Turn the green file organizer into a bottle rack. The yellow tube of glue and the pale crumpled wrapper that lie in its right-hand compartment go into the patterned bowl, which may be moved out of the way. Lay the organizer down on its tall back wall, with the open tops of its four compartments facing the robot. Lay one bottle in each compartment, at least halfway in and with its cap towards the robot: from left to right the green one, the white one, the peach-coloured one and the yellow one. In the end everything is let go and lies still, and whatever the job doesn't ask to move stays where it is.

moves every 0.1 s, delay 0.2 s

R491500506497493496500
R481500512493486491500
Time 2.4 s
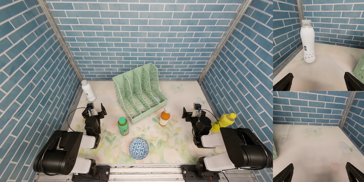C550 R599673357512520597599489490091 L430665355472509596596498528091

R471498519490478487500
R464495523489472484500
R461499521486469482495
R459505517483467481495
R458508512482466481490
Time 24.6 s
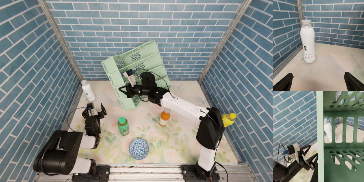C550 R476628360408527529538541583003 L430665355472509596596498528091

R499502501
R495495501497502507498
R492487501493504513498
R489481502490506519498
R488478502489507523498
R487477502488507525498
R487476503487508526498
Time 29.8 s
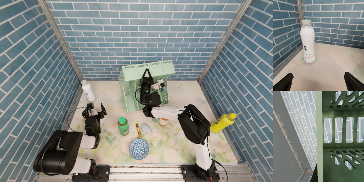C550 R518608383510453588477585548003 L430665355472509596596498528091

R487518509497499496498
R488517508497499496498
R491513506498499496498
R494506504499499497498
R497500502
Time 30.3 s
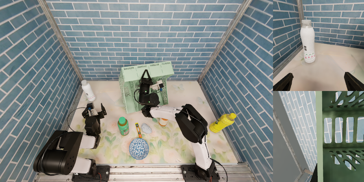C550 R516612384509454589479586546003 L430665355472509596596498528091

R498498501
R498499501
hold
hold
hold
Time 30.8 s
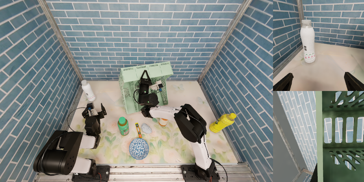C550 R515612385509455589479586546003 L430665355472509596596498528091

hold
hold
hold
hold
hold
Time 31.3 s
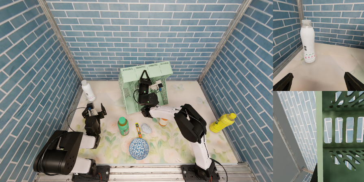C550 R515612385507454589480586546003 L430665355472509596596498528091

R503498512495503497498
R505497525490507494498
R508504538485510493498
R513514548480514493498
R517532555476517494498
R517548558472518494498
R518559556471519494498
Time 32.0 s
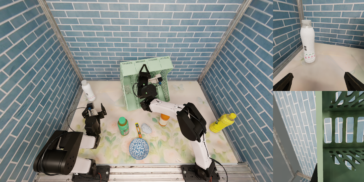C550 R515607397512463592488591538003 L430665355472509596596498528091

R520562553470519495498
R522560545474519496498
R524558539477518497498
R521549525483515498498
R518542515486512498498
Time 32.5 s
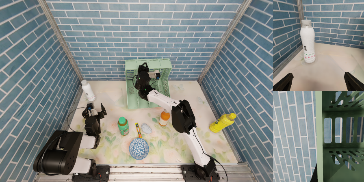C550 R519623418526487596496599514003 L430665355472509596596498528091

R515534506489510498498
R515525504492509499498
R514520503495509500498
R514518503496509500498
R513515501496509499498
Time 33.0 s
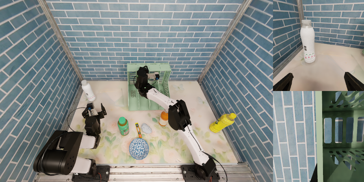C550 R520634423529497596499600503003 L430665355472509596596498528091

R513514500497509500498
R514512499497509500498
R514511498498509500498
R514511498498509500540
R515511498498509500540
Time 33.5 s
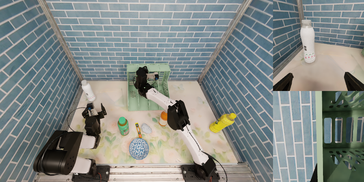C550 R520635424529498596499600502003 L430665355472509596596498528091

R513511498498508500540
R511518499495507498523
R508520499494505497516
R505520500494503497500
R502519500494501496500
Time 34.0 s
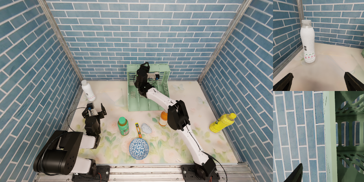C550 R523633423534496594496600506063 L430665355472509596596498528091

R502517500495501496500
R501512500496501497500
R498502492
R494495483
R490490473
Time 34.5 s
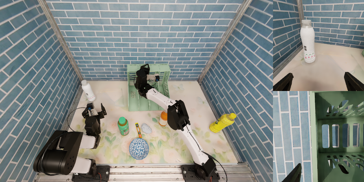C550 R523638423535500594499600501063 L430665355472509596596498528091

R489472466503500502500
R483461455505499503500
R477458447506498504500
R479457439501494499500
R484456434496491494500
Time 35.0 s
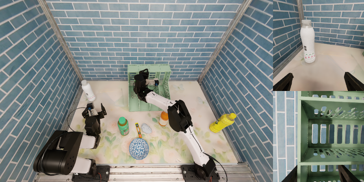C550 R521644414537504593504600494064 L430665355472509596596498528091

R496459439490488487500
R504463446486485483500
R510474453483483479500
R510487456480480476500
R509496456478477475500
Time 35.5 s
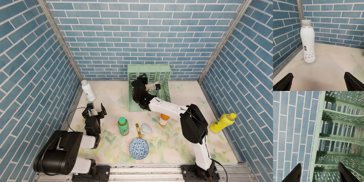C550 R520634390527513595522595480064 L430665355472509596596498528091

R508500454477475474500
R509501452477474474500
R511500450477474475500
R513502448477474475500
R515505447477473475500
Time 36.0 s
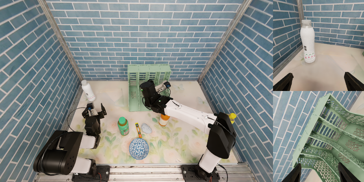C550 R528634376514532594553577465064 L430665355472509596596498528091

R517508445477473474500
R519510444477472474500
R521511444477472474500
R522511443477472475500
R524512442477472475500
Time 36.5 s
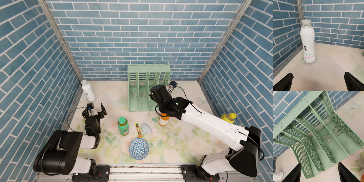C550 R538637356503557582585542468064 L430665355472509596596498528091

R527513441476472475500
R526513444478474477500
R525512447479476480500
R516508462485482487500
R507504475491488493500
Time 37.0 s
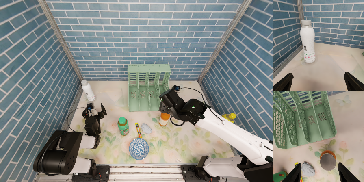C550 R548641337503577564599507487064 L430665355472509596596498528091

R501501486496493498500
R498499492498495501500
R496497494499496502500
R495496494500496503500
R495495495500497504500
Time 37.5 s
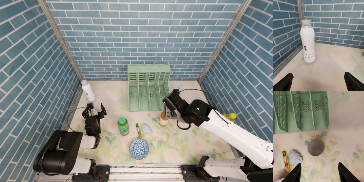C550 R552643332505582557600498495064 L430665355472509596596498528091

R495495495501497504500
R495495496501498503500
R496496497501498503500
R496497500
R498498501
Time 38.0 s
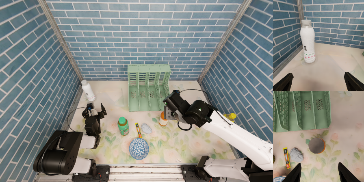C550 R551642331502582557600500497064 L430665355472509596596498528091

R499499502
R499498502
R499498502
hold
hold
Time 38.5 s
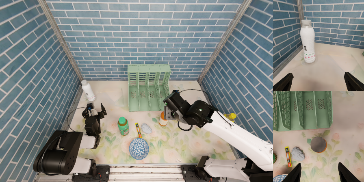C550 R550642331501582557600500498064 L430665355472509596596498528091

R500508507 L510496498496504501500
R500517514 L520492496492509502500
R499529520 L529486493488513503500
R499534525 L534487492484516504500
R496534527 L537496488478517505494
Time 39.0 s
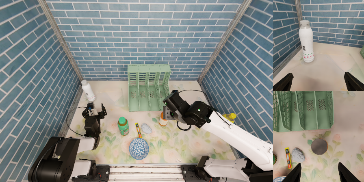C550 R551646333501582558600501497064 L433660354477509597597498523091

R493534527 L537505483473518506494
R493522520 L538508476470520507491
R494512513 L537506471468520508494
R495504507501499500489 L539502463467522508488
R498504504500500500489 L540499456466524508491
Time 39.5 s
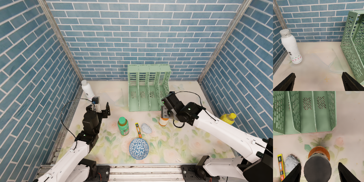C550 R550655340501582558600501498064 L448649349499527596600504500080

R499505502499500499489 L540501447465525508491
R500505501499500499495 L539503441464526509495
R501504500499500499469 L538510437464526510500
R501502499499501499471 L537514436464526511500
R500502499499500499480 L531519440467523511500
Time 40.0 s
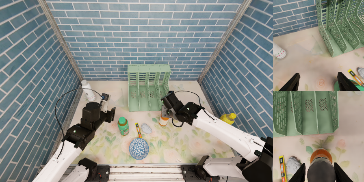C550 R550656342500581559600501498041 L465640335525556579594506466067

R500502498499500499481 L525519444470520510500
R500501498499500499481 L511515460479512507500
R500501498 L502510475487506505500
R501488498 L497505486493501503500
R502474498 L498501492497500501500
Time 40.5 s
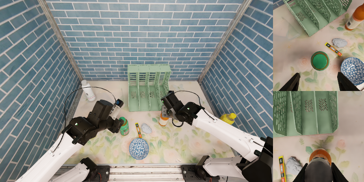C550 R550656342500581559600501498040 L476645320534579550582501443067

R502458498 L499498495
R502443498 L499497496
R499423501513500505490 L499497497
R497412502522499507490 L500497498
R493411508530498507490 L500497499
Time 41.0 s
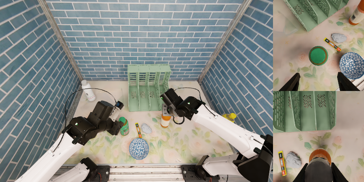C550 R549647340502585553600498499040 L476646318533581548582500443067

R492406515536498506490 L500498500
R488409534540500505490
R483411551543502505490
R481428557540503506490
R479443558535505506490
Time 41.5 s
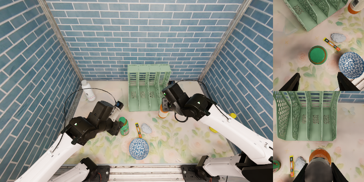C550 R544630344497570571600498507040 L476645317533581548582500443067

R486452542528505507490
R494454527523505507490
R502453516520506508490
R506452513518506508490
R506453511518506508490
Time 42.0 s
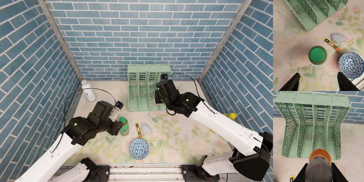C550 R537628355496559581599494509040 L476645317533581548582500443067

R506454511517506509490
R505456510516506509490
R504460508514505509490
R503465505512503508490
R500472504509502507490
